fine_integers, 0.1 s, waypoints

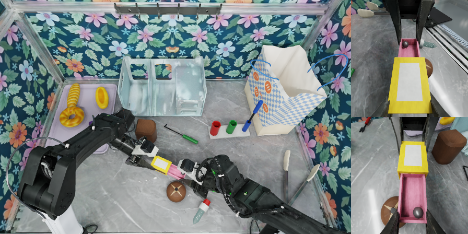R 207 -45 123, 33 75 -58, 92 -39 3, 36. L 254 61 129, -36 -80 -48, -91 41 0, 43. Camera -5 -2 853, 53 -1 -85, 0 -100 1
20704,-4549,12345,-20098,-13565,-10615,3559,25442,6080,12870,11667,-18101,6936,4258

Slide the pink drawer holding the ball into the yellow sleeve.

20303,-4747,12145,-21224,-13835,-9505,2428,25442,6053,12939,11585,-18052,6924,3202
